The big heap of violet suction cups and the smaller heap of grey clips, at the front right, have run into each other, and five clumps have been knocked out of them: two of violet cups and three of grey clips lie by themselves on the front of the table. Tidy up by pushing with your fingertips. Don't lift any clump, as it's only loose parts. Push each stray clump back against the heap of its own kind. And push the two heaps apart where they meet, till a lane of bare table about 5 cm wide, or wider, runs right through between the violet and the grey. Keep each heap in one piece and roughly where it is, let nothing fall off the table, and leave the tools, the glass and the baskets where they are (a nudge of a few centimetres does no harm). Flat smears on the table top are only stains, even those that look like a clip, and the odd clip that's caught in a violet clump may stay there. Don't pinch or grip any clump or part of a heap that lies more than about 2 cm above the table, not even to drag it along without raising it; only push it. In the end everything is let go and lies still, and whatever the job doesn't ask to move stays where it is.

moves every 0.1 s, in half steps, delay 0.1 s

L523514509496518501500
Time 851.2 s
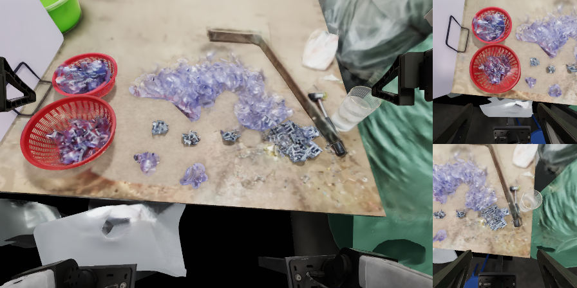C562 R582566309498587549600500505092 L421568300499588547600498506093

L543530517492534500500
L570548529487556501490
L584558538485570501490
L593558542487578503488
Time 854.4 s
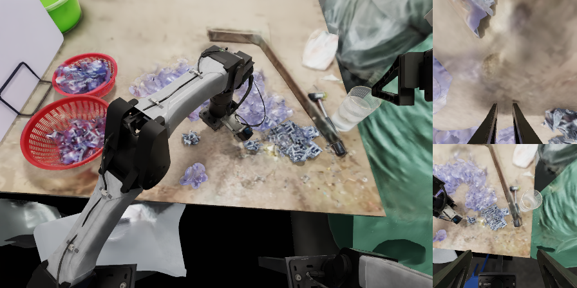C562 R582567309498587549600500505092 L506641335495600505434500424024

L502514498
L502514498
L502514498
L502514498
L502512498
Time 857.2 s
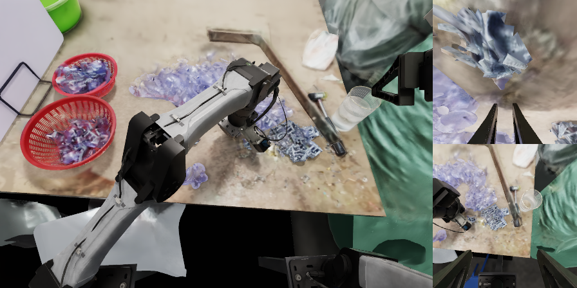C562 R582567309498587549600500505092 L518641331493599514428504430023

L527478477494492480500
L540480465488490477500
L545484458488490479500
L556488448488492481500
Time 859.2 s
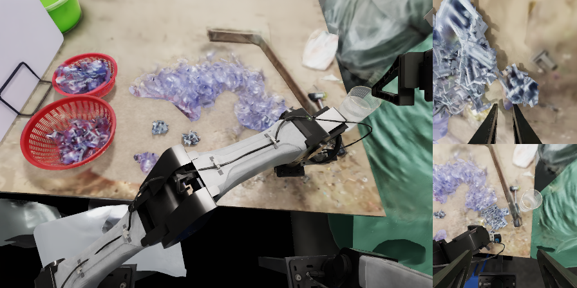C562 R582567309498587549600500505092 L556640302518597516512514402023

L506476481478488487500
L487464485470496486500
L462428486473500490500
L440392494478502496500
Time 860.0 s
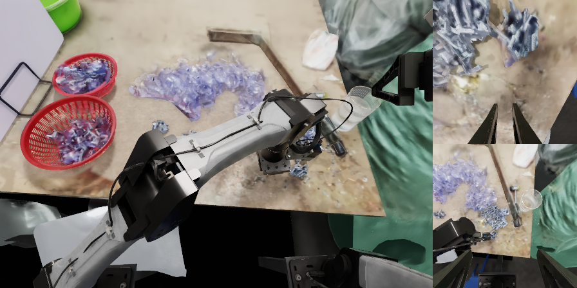C562 R582567309498587549600500505092 L537634303512599498510497401023

L359436559504526503500
L364442556505530503500
L364440556507530504500
L360438557509530504500
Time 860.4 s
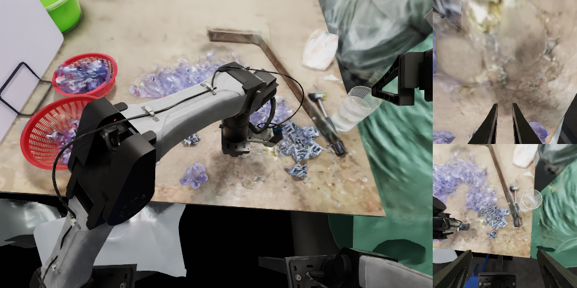C562 R582567309498587549600500505092 L510634313505600494498494400023

L357438560511530504500
L355440560513530507500
L355446558512530509500
L356452554512530511500
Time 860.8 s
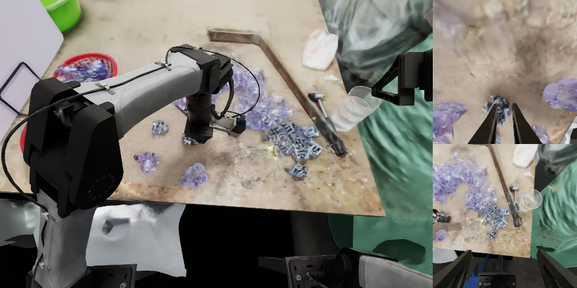C562 R582567309498587549600500505092 L487633323499600494487494401023

L387482542511526508500
L418512530511522506500
L459520518510516502500
L480512508508510500500
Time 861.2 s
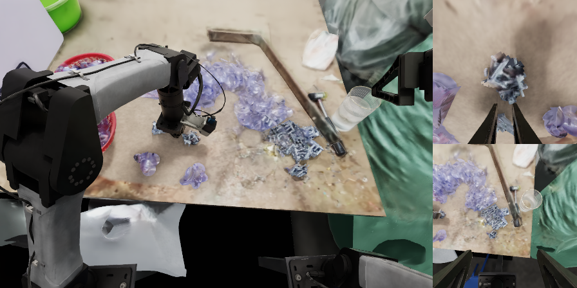C562 R582567309498587549600500505092 L475640326494600495478494403023

L490492510507504497500
L490486508507500497500
L490486508
L490486508
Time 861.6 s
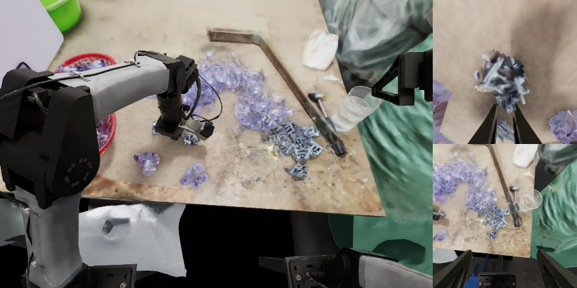C562 R582567309498587549600500505092 L475641326495600497475496403023

L490486508
L490486508
L490486508
L490486508
L490486508
L490486508
L490486508
L490486508
L490486508
L492482509
L492478509
L505482503502494498500
L521486498502492498500
L538486494504492499500
L551486490502492498500
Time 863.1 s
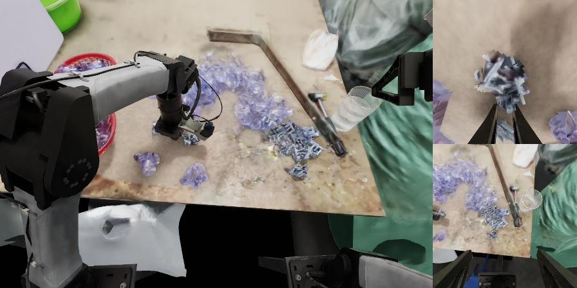C562 R582567309498587549600500505092 L476641326494600498476497403023

L573486484503494496500
L587486485501494496500
L597486485499494494500
L601486484499492494500
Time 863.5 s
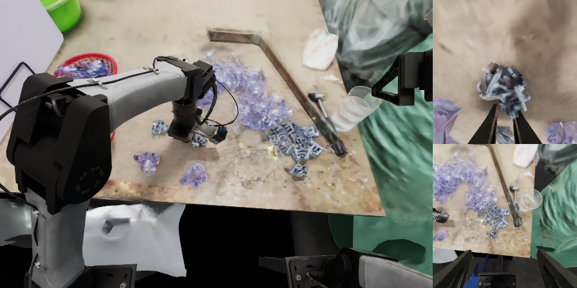C562 R582567309498587549600500505092 L487641323492600501475499403023

L598486479497492493500
L601486478497492493500
L601486478498492491500
L601486478498490491500
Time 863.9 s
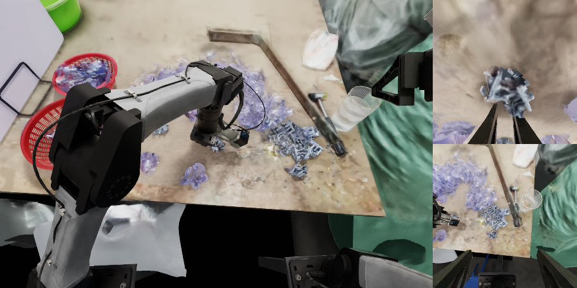C562 R582567309498587549600500505092 L503641320492600501474499403023

L601484476498490491500
L601486476498490491500
L601484474500492490500
L599484474500492488500
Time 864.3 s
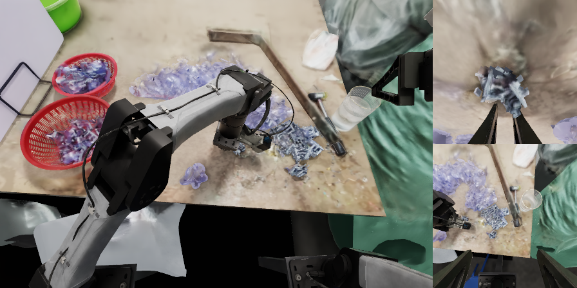C562 R582567309498587549600500505092 L516641318492600502475500403023

L597484473503492484500
L597484473508492479500
L595482473509492477500
L597482473510492473500
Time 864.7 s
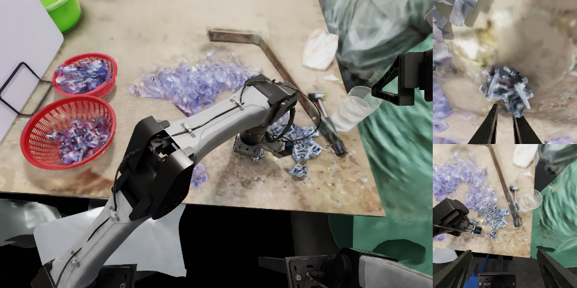C562 R582567309498587549600500505092 L530641314499600507475506403023

L591482474507492475500
L583482474505492475500
L568482479504492478500
L557482481502494482500
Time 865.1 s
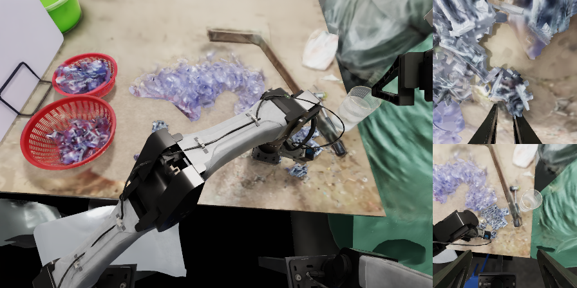C562 R582567309498587549600500505092 L544640311511598514477516404023

L536484485498494489500
L526484491498494491500
L507472497485496485500
L488462500472498480500
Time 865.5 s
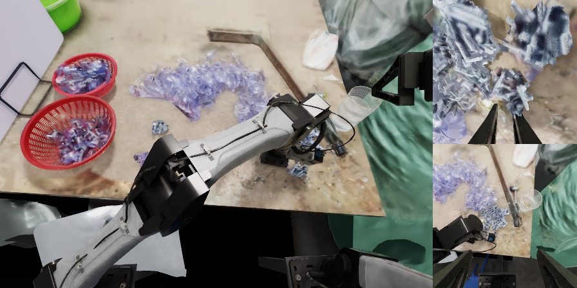C562 R582567309498587549600500505092 L547640310513598514478517404023

L469426502475500483500
L446388515482498488500
L414386531490500498500
L400384549498502500500
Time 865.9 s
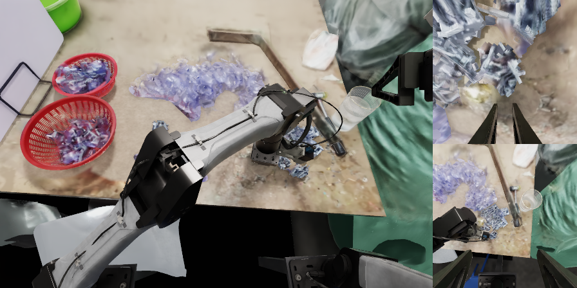C562 R582567309498587549600500505092 L537639309509600498479500402023

L380398557500502500500
L367412558502502502500
L356426552
L353436547508502502500
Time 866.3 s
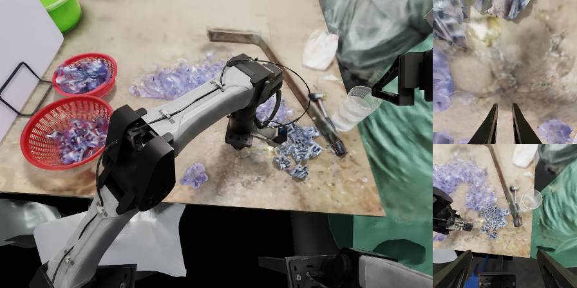C562 R582567309498587549600500505092 L516634317503600492480493402023

L353438547510504500500
L355436550515504499500
L355438550515504499500
L353440549514504501500
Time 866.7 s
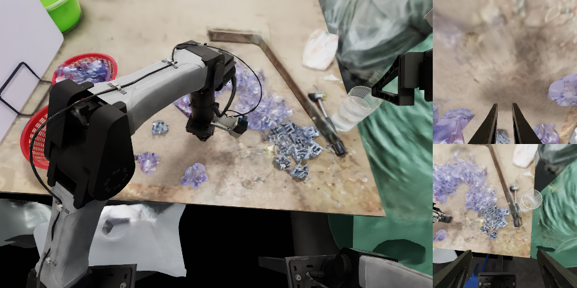C562 R582567309498587549600500505092 L488633324500600492481492402023

L353442551514506503500
L353444551514506503500
L353446549514506503500
L353448547516506503500
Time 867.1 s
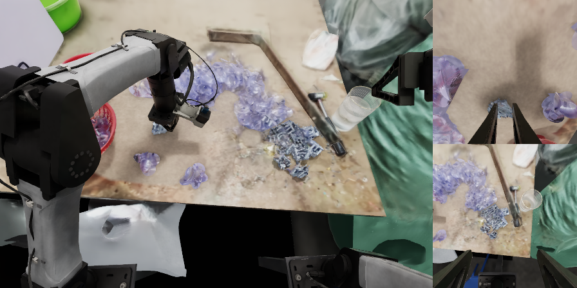C562 R582567309498587549600500505092 L467633330497600492482491402023

L384478539516506503500
L412506531514506503500
L452516515510506502500
L476516505506504499500
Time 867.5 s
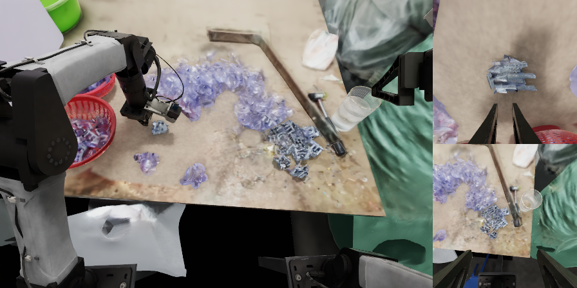C562 R582567309498587549600500505092 L451640335495600496480496402023

L487500501
L489486504
L489482502
L489482502
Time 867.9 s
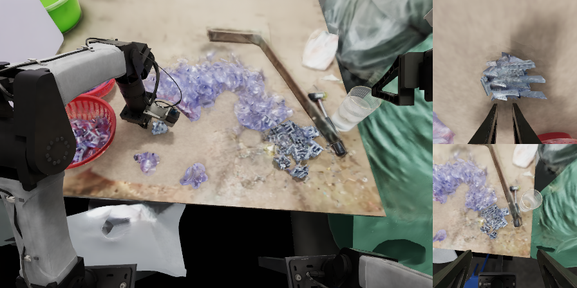C562 R582567309498587549600500505092 L451641335495600497478496402023

L489482502
L489482502
L489482502
L491484502
L493484503
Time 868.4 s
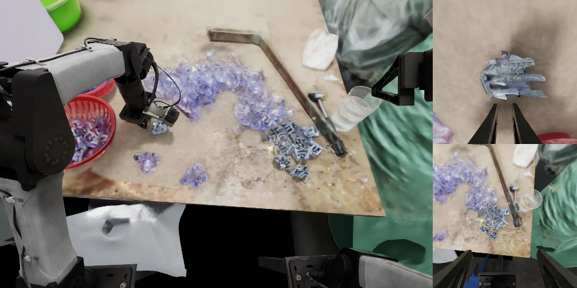C562 R582567309498587549600500505092 L450641335496600497479496402023

L497484504
L501484504
L503484505
L503486505
